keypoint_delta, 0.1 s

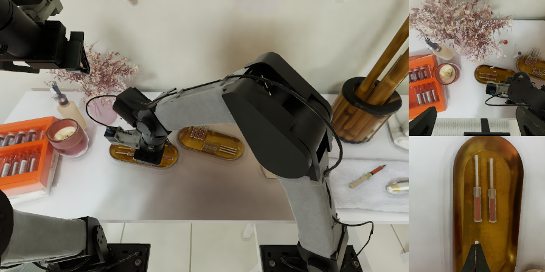R -152 537 362, -30 92 24, 17 -20 97, 2. L -264 253 362, 0 88 47, 100 1 0, 92. Camera 573, 1 78 62, 100 -1 0

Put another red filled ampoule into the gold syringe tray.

R495493497489497498487500489 L500500500505500500496500500
